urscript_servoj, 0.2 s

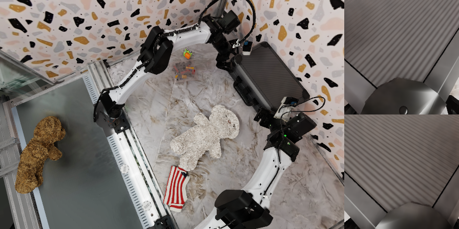R joints 20 155 141 -31 -16 -15, 628 -34 67, 56 49 -67, 66 -75 1, 93. L joints 5 150 134 -43 36 44, 617 256 66, 47 -56 -68, -76 -65 1, 93. Camera 155 0 750, 11 22 -97, 89 -45 0
servoj([0.3450, 2.7090, 2.4691, -0.5332, -0.2840, -0.2671]) # right
rq_move(0) # right
servoj([0.0806, 2.6102, 2.3353, -0.7497, 0.6322, 0.7684]) # left
rq_move(0) # left

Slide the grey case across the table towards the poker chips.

servoj([0.3202, 2.5603, 2.2428, -0.4781, -0.3741, -0.3251]) # right
servoj([-0.0233, 2.5358, 2.2216, -0.6739, 0.6654, 0.7015]) # left
